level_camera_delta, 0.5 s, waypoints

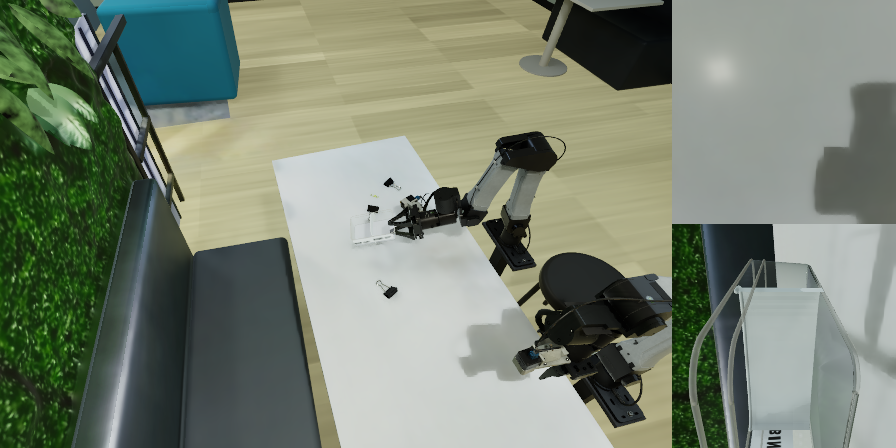R 172 893 789, -96 27 -2, 27 96 0, 41. L 413 775 292, -29 95 -9, -28 0 96, 26. Camera 979, -1 74 67, 100 1 0

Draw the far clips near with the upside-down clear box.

R507533504500502490512 L500500500500500500499
